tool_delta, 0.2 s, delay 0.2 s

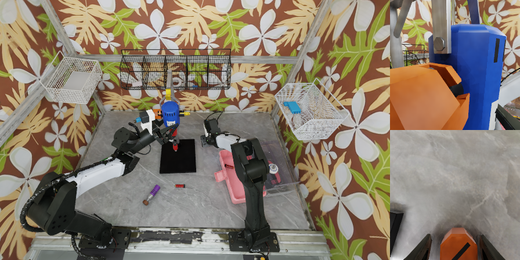R 75 851 627, -15 81 56, 97 1 24, 57. L -88 519 479, 83 -29 49, 51 1 -86, 62. Camera 871, 0 77 64, 100 0 0

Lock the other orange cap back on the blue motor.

R496505499497499499501 L500500500500500500488
